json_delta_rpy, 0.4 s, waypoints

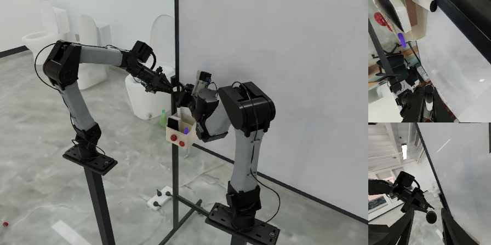R 283 47 1205, 63 75 22, 76 -53 -37, 53. L 321 133 1150, 34 -78 -53, 85 0 53, 16. Camera -575 -426 1695, 73 40 -56, 49 -87 1

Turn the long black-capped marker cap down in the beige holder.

{"right": {"position": {"x": 4.1, "y": -2.3, "z": -2.1}, "rotation": {"roll": -0.4, "pitch": 0.4, "yaw": -0.9}, "grip": 0.56}, "left": {"position": {"x": 0.2, "y": 0.0, "z": 0.1}, "rotation": {"roll": 0.0, "pitch": -0.1, "yaw": 0.0}, "grip": 0.00}}
